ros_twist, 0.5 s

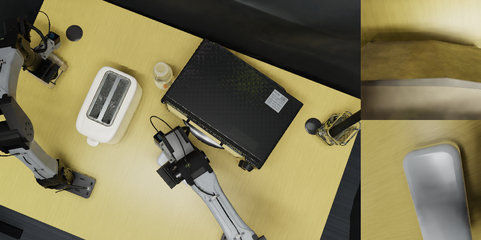R 184 -2 137, -16 18 -97, 87 -44 -23, 87. L 317 531 45, -2 -1 -100, -19 -98 1, 83. Camera 229 2 1216, 8 3 -100, 37 -93 0

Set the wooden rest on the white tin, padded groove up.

right_twist: {linear: {x: 0.000, y: -0.010, z: 0.034}, angular: {x: 0.14, y: 0.14, z: -0.18}}
right_gripper: {position: 0.086}
left_twist: {linear: {x: 0.015, y: 0.005, z: 0.102}, angular: {x: 0.04, y: -0.12, z: 0.00}}
left_gripper: {position: 0.042}
